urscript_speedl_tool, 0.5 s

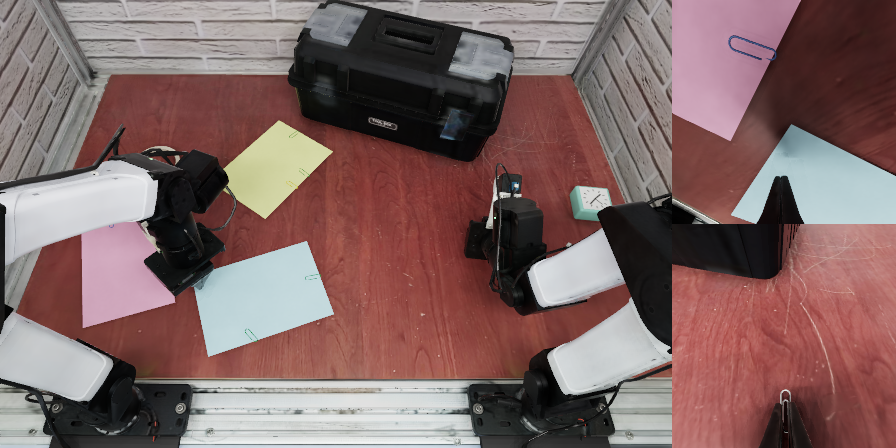R 279 690 436, 9 58 81, 99 0 -11, 7. L -226 671 309, -3 100 -8, 68 8 73, 0. Camera 707, 0 85 53, 100 0 0

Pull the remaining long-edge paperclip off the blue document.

speedl(in_tool([0.019, -0.008, -0.019, 0.01, 0.00, 0.01]), a=5) # right
rq_move(209) # right
speedl(in_tool([0.000, 0.000, 0.000, 0.00, 0.00, 0.00]), a=5) # left
rq_move(255) # left
